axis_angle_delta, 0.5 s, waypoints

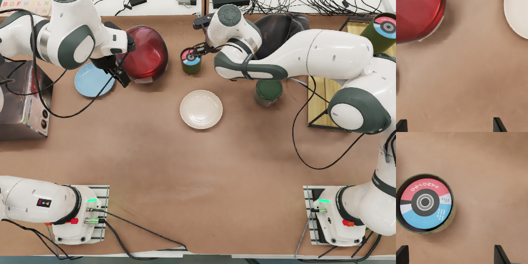R 626 -8 166, 34 15 -93, 38 -92 -1, 89. L 416 324 301, 0 1 -100, -64 -77 0, 88. Camera -37 23 1038, 32 1 -95, 0 -100 -2

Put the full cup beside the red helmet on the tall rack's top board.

right position: 1.3 2.2 -3.3; rotation: 0.12 -0.87 -0.48 1.1; gripper: 8.8
left position: 0.0 0.0 0.0; rotation: -0.49 0.86 -0.13 0.1; gripper: 8.9
